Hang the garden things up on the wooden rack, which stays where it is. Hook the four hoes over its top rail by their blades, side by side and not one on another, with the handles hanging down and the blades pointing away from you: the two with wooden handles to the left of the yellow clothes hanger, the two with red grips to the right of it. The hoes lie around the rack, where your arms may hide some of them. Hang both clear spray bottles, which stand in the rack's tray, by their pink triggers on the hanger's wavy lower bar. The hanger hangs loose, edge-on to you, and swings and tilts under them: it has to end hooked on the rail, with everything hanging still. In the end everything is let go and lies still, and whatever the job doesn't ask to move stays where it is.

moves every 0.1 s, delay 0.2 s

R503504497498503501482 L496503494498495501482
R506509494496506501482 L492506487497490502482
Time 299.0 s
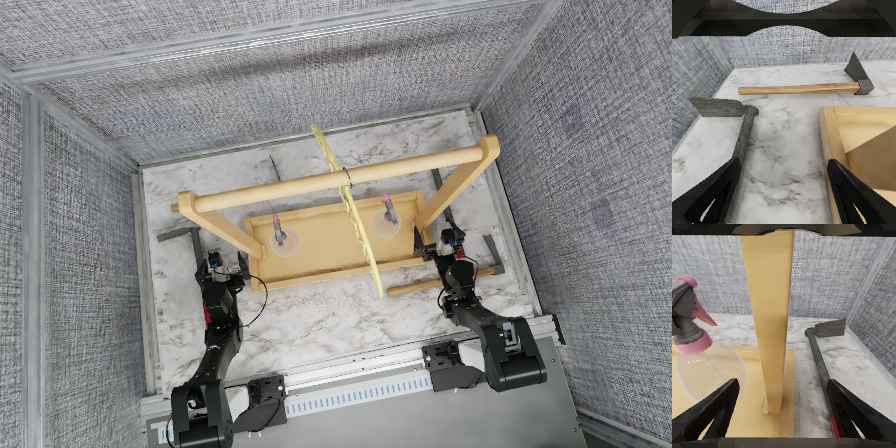C577 R568764312477519595597497524092 L417771286474544586596508525093

R509513488494510502491 L487504478496483505490
R510515484494513502500 L485501472497478507500
R506513478494514503500 L489491466500475511500
R503511476495515503500 L493487460502472513500
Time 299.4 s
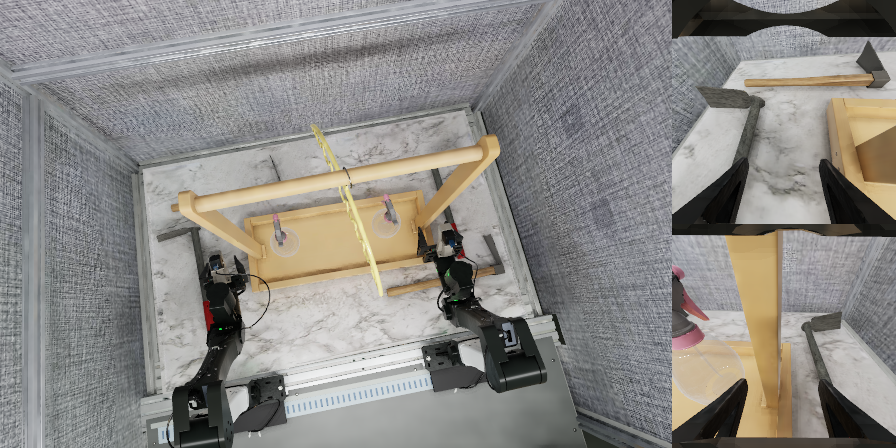C577 R569766311480521596598498520075 L416773283468547582595511530076

R492504478497511504500 L514483463505479512500
R483499481498508505500 L530480469507485511500
R475496485499505504500 L548481484509495506500
R470494487499502502500 L558484496509502501500
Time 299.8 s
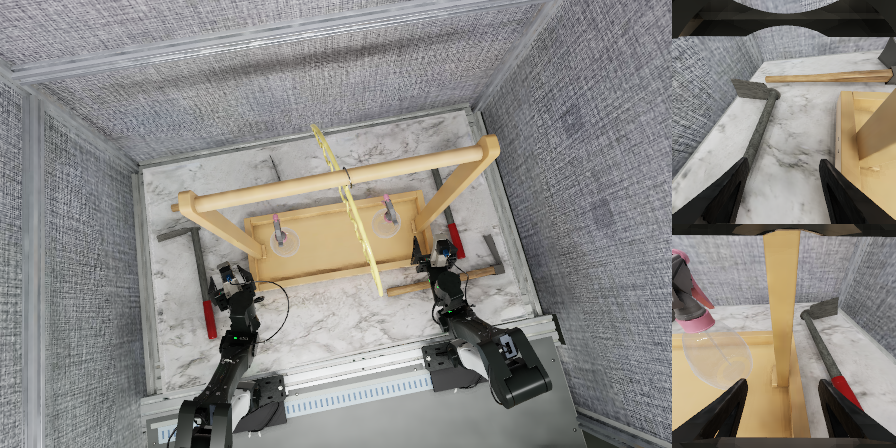C577 R565769303487526596599502513075 L423770274449541576586523545075

R468492495498502500500 L561481506510505496500
R467486503499503498500 L563475515512505491500
R470480510500506497500 L558472521512502489500
R474480511501507495500 L553474524512499488500
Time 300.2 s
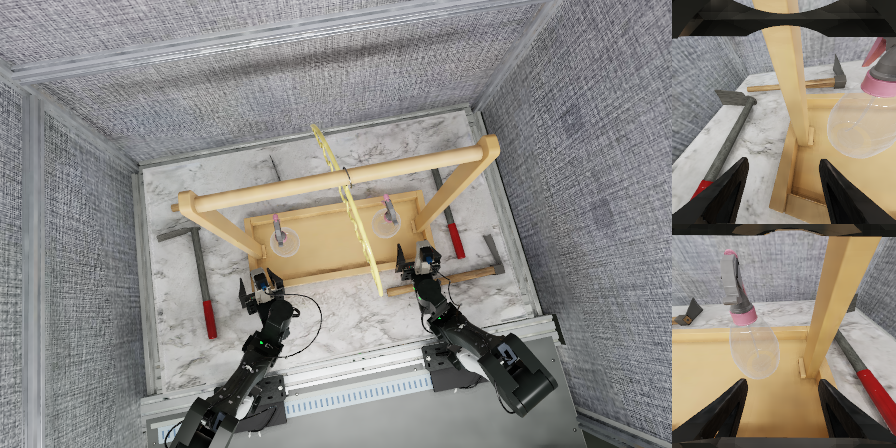C577 R553768299484528595599503516075 L445766274457534584590521538075

R482484511500508494500 L538478525511494489500
R486486509500508495500 L527479526511491490500
R492487507501506498500 L513484520509491493500
R494488505502503500500 L506487515506493495500
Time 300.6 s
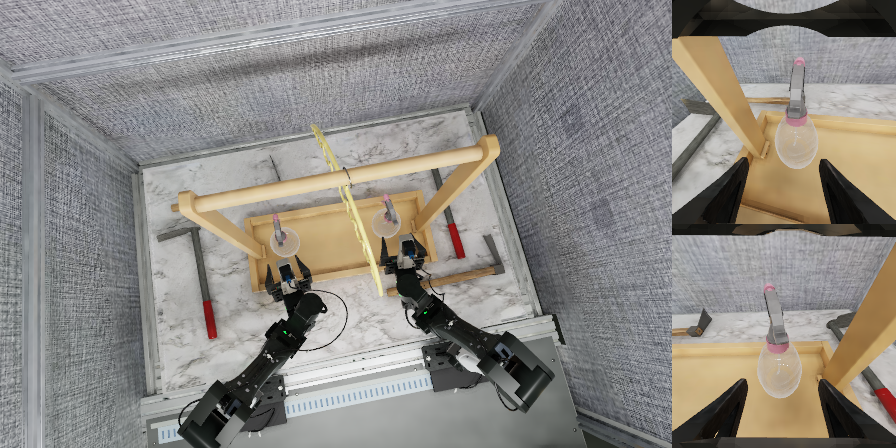C577 R543760302485525596599501515075 L463759282465529589593508535075

R498493503 L501492507504496498500
R498495502 L500493504503497498500
R498495502 L499495502502497499500
R498495502 L499495502502497499500
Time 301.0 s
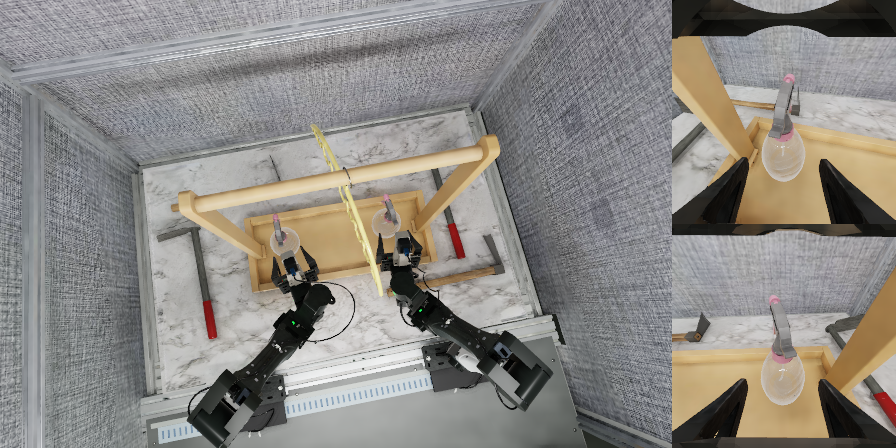C577 R540757303488524596599500512075 L467756287462526589592501539075

R498495502 L498495502502497500500
R498496501 L499495502502497500500
R499499500 L499496501
L499497501
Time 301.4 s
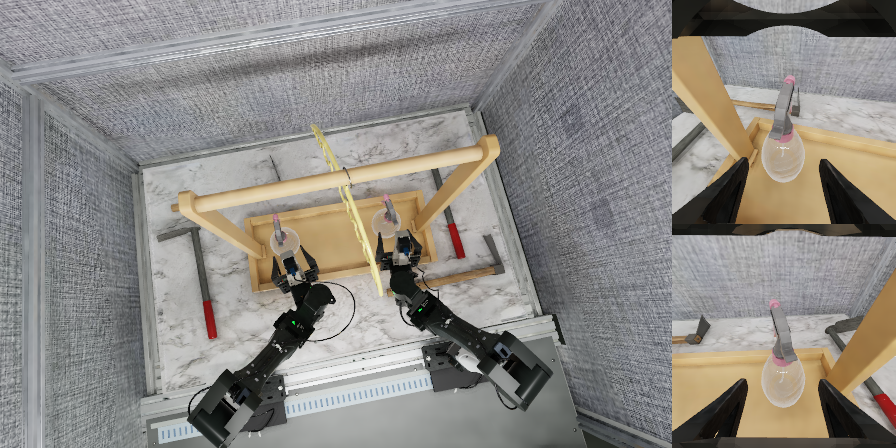C577 R540756304489524597599500511075 L467756287461525589592500540075

hold
hold
hold
hold
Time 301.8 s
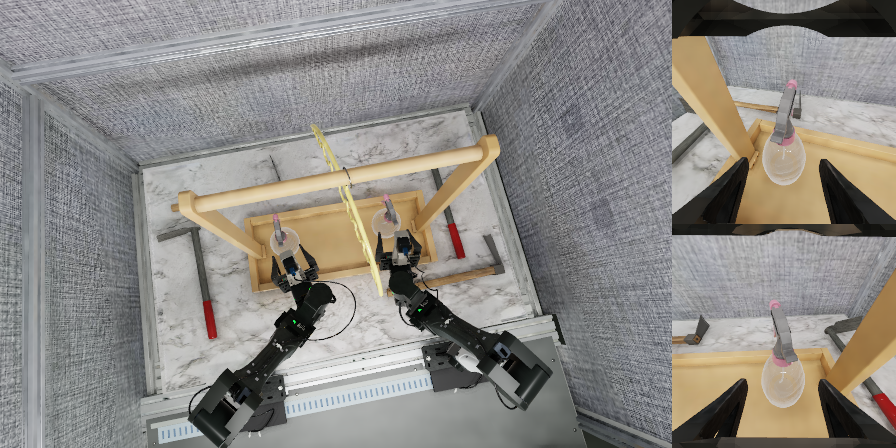C577 R540756304490524597599499511075 L466755288459524588591500542075

R497499506501498501487 L500501506500500500486
R494499512501497501487 L499502512500500500487
R493501523501497501493 L495503522500500500493
R493500532502496502500 L491504530
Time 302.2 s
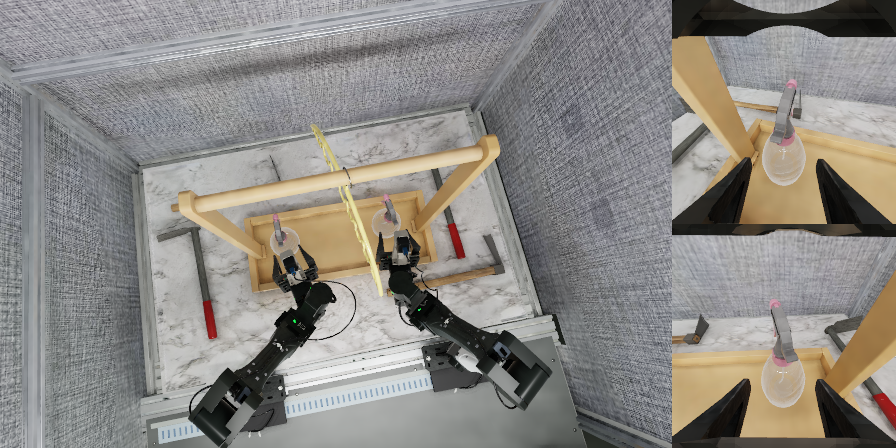C577 R540756304490524597599499511069 L466755288459524588591500542069

R496501534502497502500 L488505531
R496501531502498501500 L489506529500502500500
R496498522503498501500 L493504520
R497497516503498501500 L496502515500502500500
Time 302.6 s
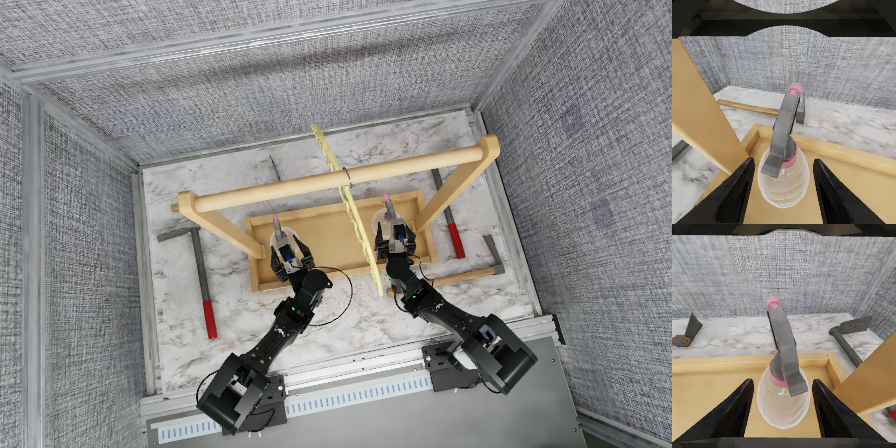C577 R538760312490526596599499511062 L463757295456524586589500545063

R499496509502498501500 L499500509
R500495506 L501499506
R500494504502498501500 L501499504
R500495503 L500500503
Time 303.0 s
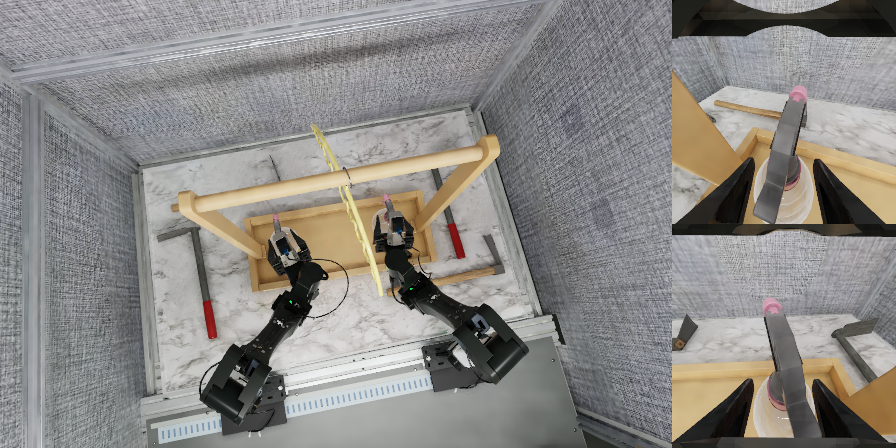C577 R538761317490526596599498511062 L460759300455524586589500546063

R500496503 L500500503
R501496503 L500500503
R500496503 L500500503
R500497502
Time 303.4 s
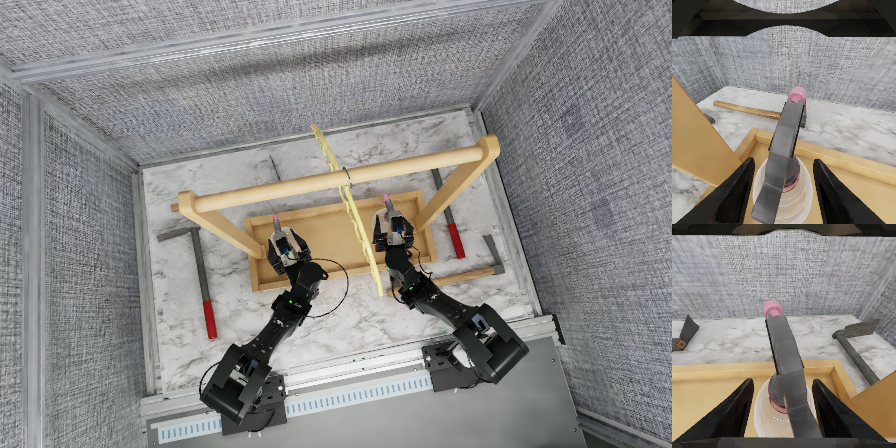C577 R537761317489526596599499511062 L461759300456524586589499546063

R499498500
hold
hold
hold
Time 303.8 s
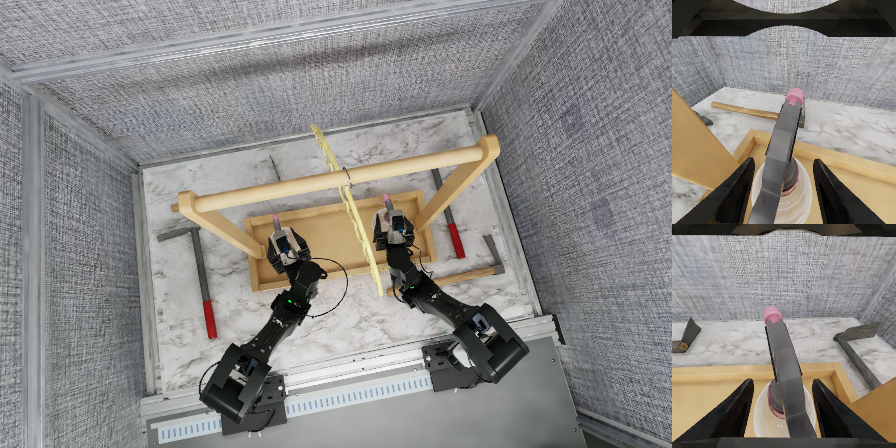C577 R537760318488524596599499512062 L461759301457524587590500544063

hold
R501501500500501500460 L499500499500500500460
R501501500500501500460 L500500499500500500460
R501501500500500500460 L500500499500500500460
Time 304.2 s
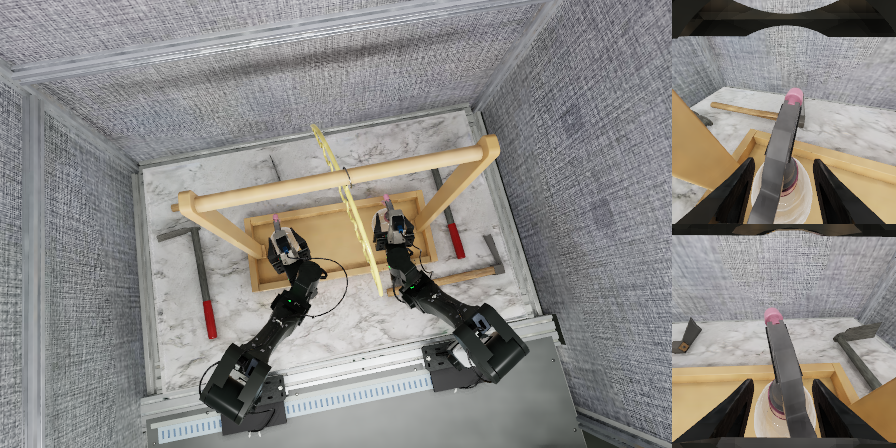C577 R537760318488524596599499513052 L461759301457525587590500544053

R501501499500500500468 L500501499500500500468
R501501499500500500468 L500500499500500500468
R501501499500500500468 L500500499500500500468
hold
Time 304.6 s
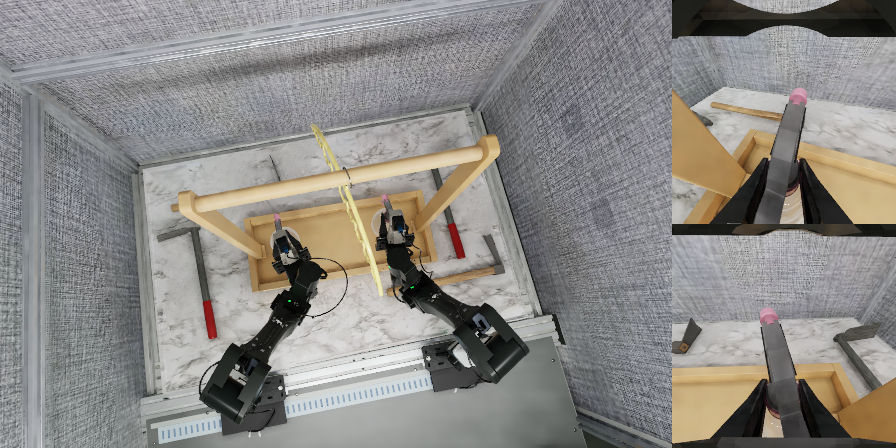C577 R537760318488524596599499513033 L461759301457524587590500544033

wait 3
R500498500499500499490 L499496499499499501490
R499495500498499499490 L499492499
R495485499496496499490 L500485500497501502490
R492476498495493499490 L502478501496504502490
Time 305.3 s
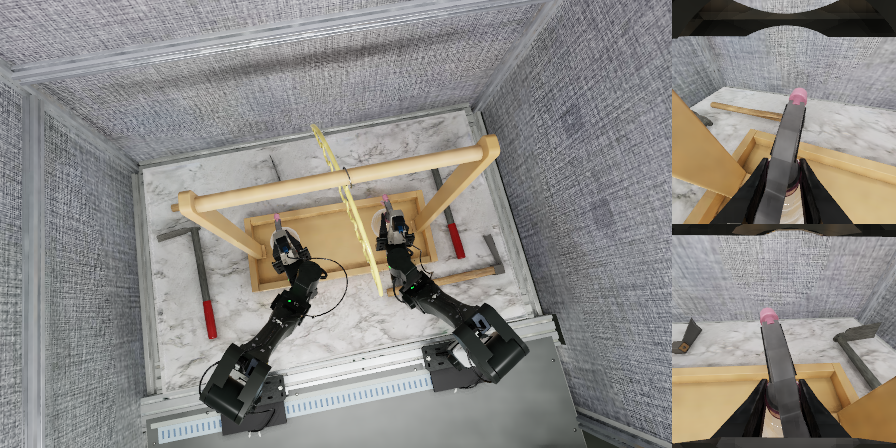C577 R537760318488524596599499513033 L461759301457525587590500544033

R480454497497481506490 L511462508498511498490
R469437497500471513490 L520447515501518494490
R466428491502462516490 L530435522504526490490
R463427485504456517490 L537431525506533488490
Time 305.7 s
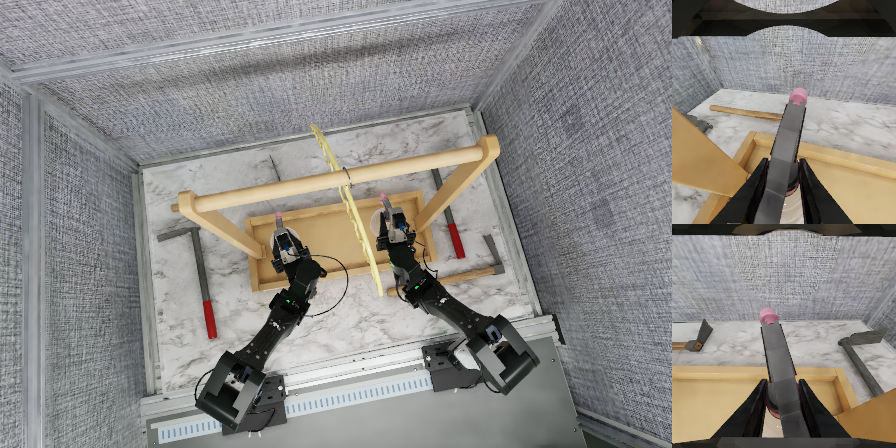C577 R535752317479526594598502521033 L462754302462528588592502539033

R466431474505452515490 L540430522508538489490
R469432466506451513490 L542430517509541491490
R476432456507450511490 L542429509511542494490
R481429449509450510490 L543425503513543495490
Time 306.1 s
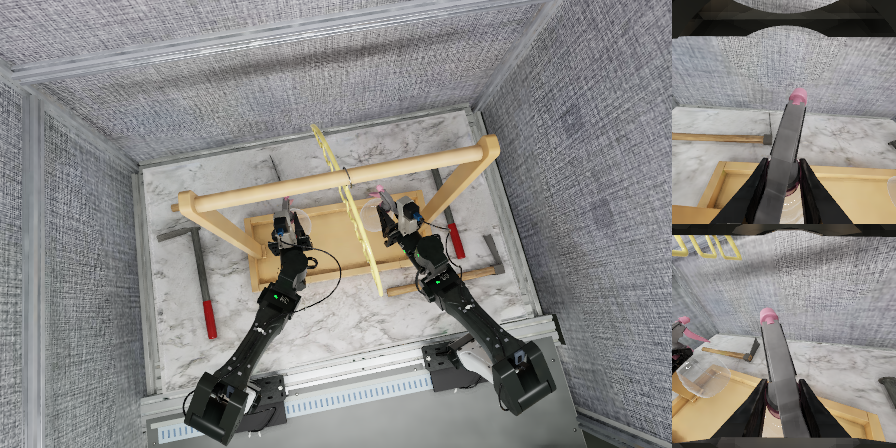C577 R529731316444514582583517554033 L470736311491525596599488512033

R489433446509451507490 L540425497515543497490
R494439445508452505490 L537425492516542498490
R497448447507454503490 L531429486517539500490
R499456450506457501490 L527432483518535501490
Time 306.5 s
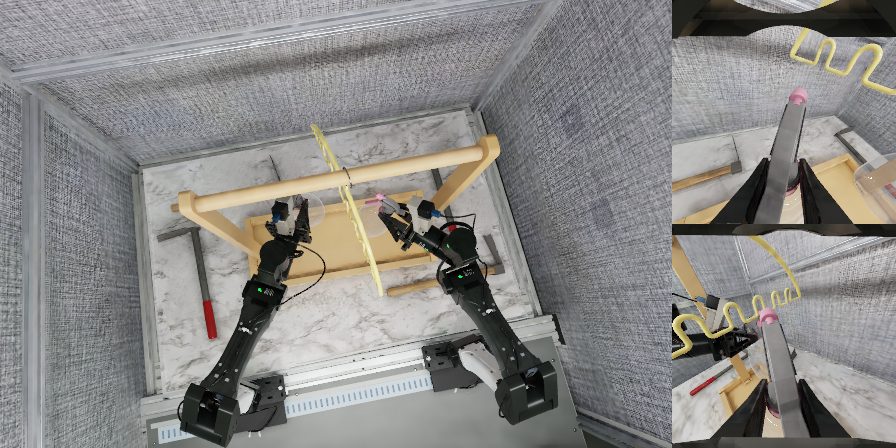C577 R527712307415501552551517584033 L479719316528515595595483475033

R498467458505464499490 L521442482517529502490
R498477468503470498490 L516450483515523502490
R497486478501481499490 L511464487511515501490
R498490487500489499490 L507474491507508499490
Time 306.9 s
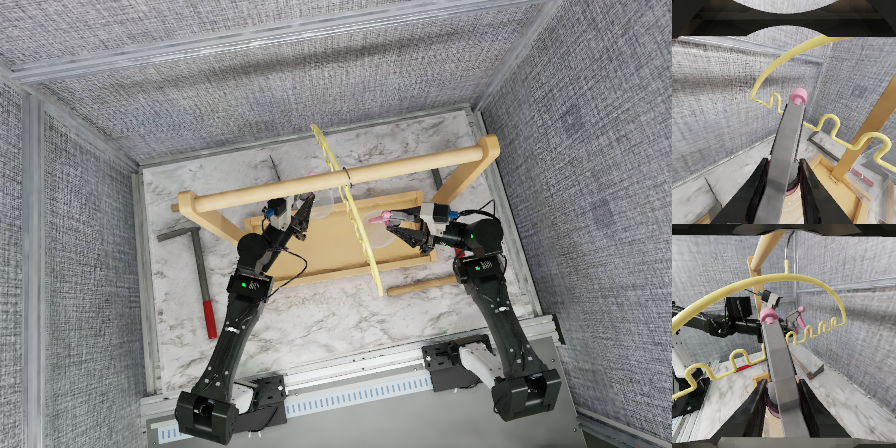C577 R528697296402495518518507598033 L484702314554502584583488446033

R499492492499494500490 L505482493505505499490
R499492496499497500490 L503484495505503499490
R499493498 L502484496505502499490
R499494499 L502484496505502499490
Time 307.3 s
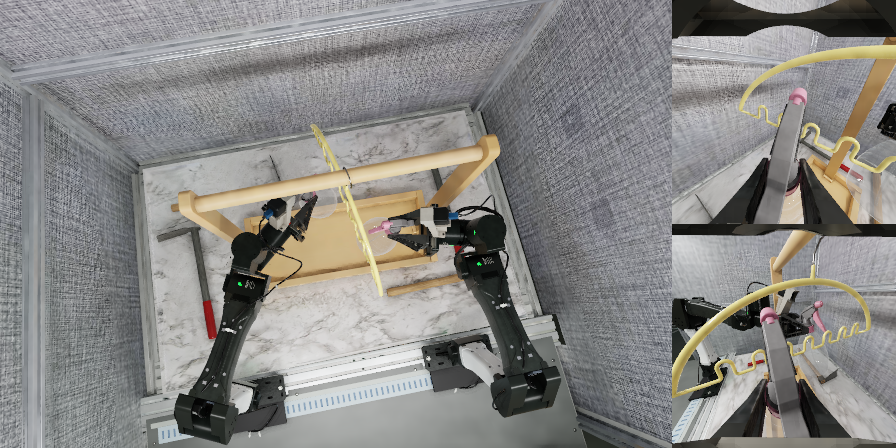C577 R528696291400496506506505600033 L486698313561499579579491439033

R499494499 L502484496505502499490
R499494499 L501484497505501499490
R499495499 L501485497504501499490
R499498499 L500489498503501499490
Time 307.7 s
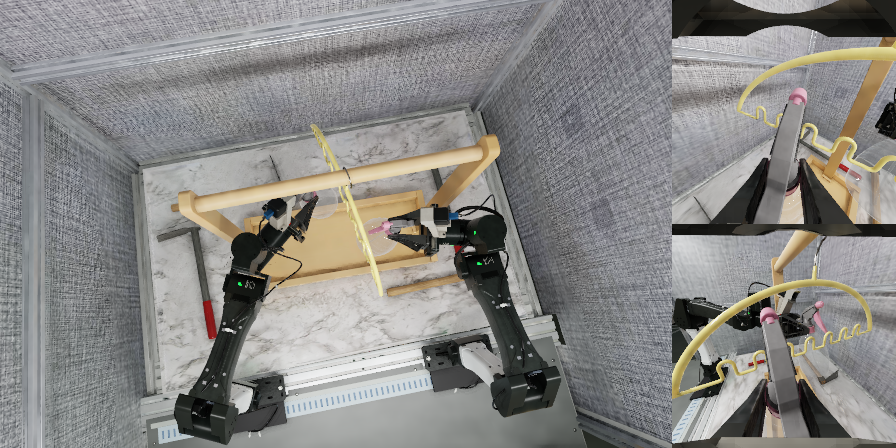C577 R528695291400496505505505600033 L487697312562498578578491438033

L500494498
L500497498
L499499499
hold
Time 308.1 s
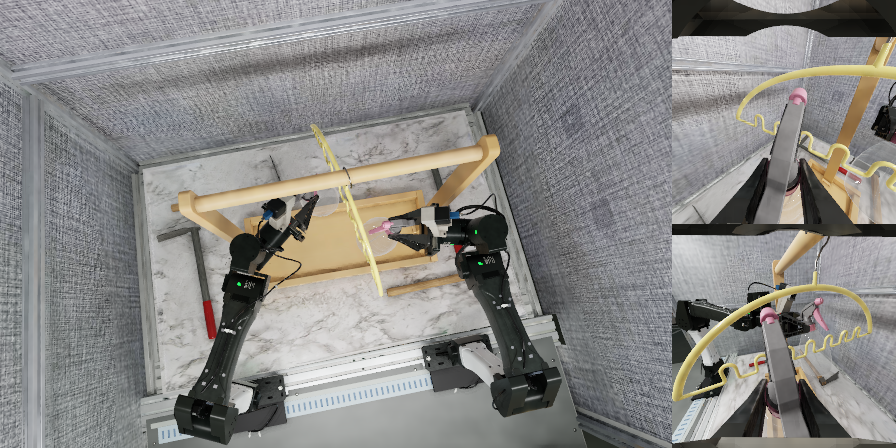C577 R528694291400495505505506600033 L487694312563495578577493437033

hold
hold
hold
R496504503500501499490 L503497503500499498490
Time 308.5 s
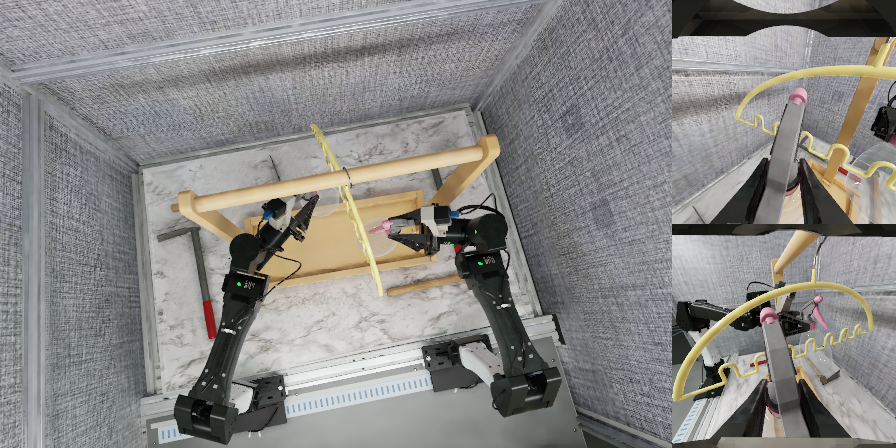C577 R528695291400496505505507600033 L487694312563495578577493437033

R491508506499502498490 L506495507501499496490
R485513507499502498490 L511498511500499496490
R479517506 L515504516499500495490
R478515503502502499490 L519518520497500497490
R479512501505502500490 L520528522496499499490
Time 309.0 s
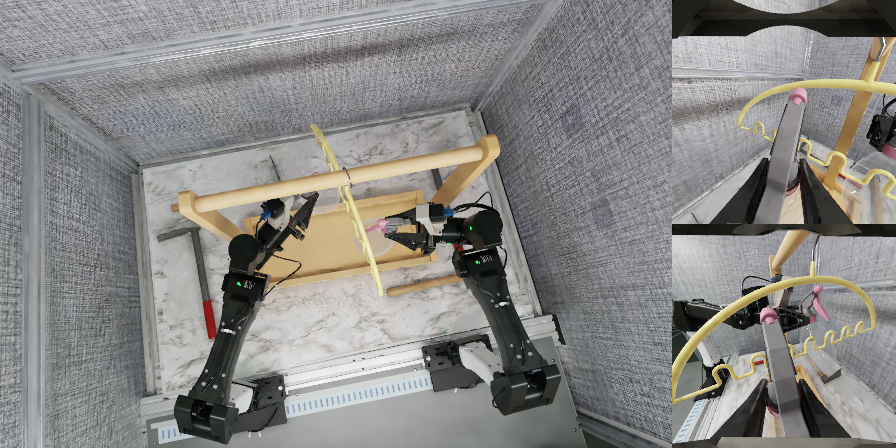C577 R525696292400497505504509600033 L488690313563492577577493437033

R482515500505502501490 L519533520496499500490
R483519500504503501490 L517532517497498500490
R485524501503503501490 L515530515
R485524500503502501490 L514531514
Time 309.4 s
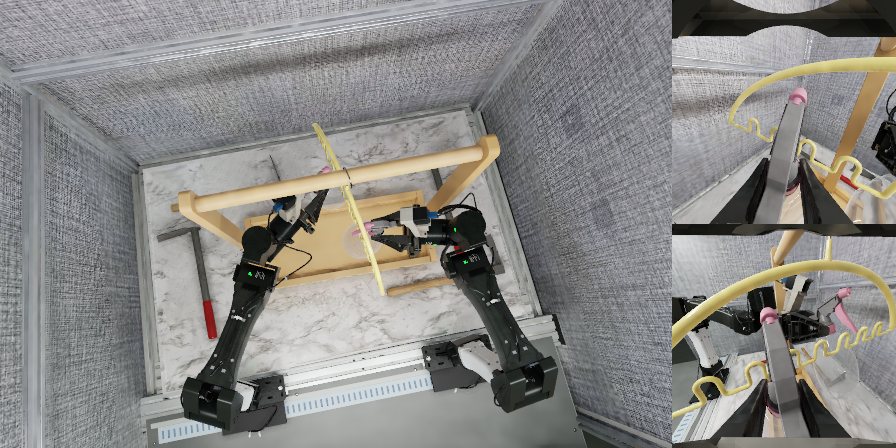C577 R519698291400497503503508600033 L492695317563492577576491436033

R488522500503502501490 L513535513
R489521499503502501490 L512538512496500501490
R493515498502501500490 L510536510494500501490
R497511497501500500490 L507532507494501501490
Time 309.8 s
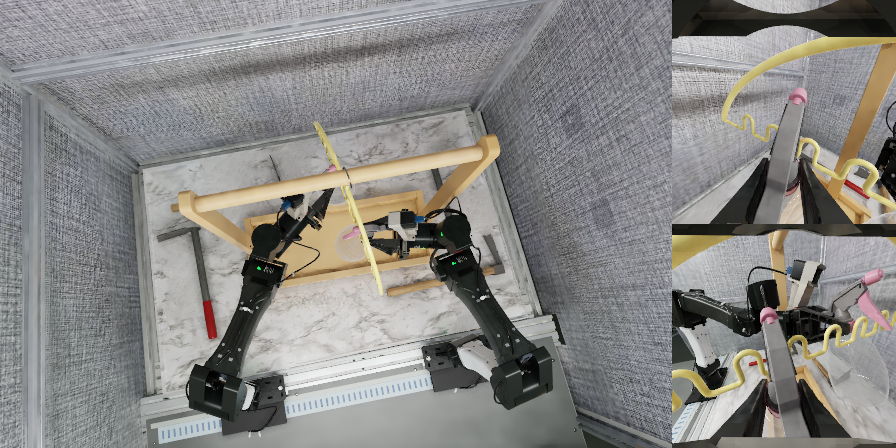C577 R514706290400498503503509600033 L496699320563490577577492436033

R499507498 L506527505494500501490
R499507498 L506525504495500501490
R499507498 L506526504494500501490
R499507498 L506526504494500501490
